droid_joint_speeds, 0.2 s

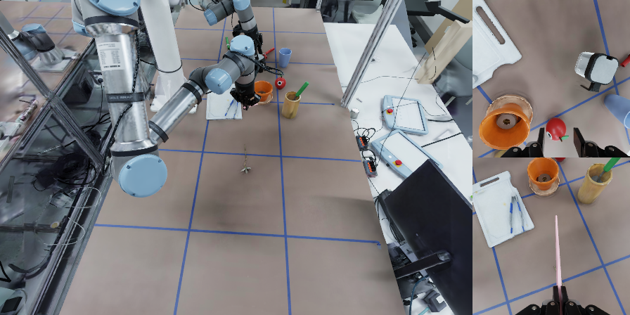R joints 51 -83 129 -92 126 -15, 411 -345 273, 6 16 -98, 93 -36 0, 7. L joints -31 -123 -112 -82 -92 139, 470 156 199, 35 2 -94, 43 89 18, 45. Camera 410 -1123 1006, -3 57 -82, 100 5 0

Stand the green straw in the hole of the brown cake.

[0.00, 0.00, 0.00, 0.00, 0.00, 0.00, 1.00, -0.07, 0.58, -0.36, -0.04, -0.27, 0.64, 0.54]
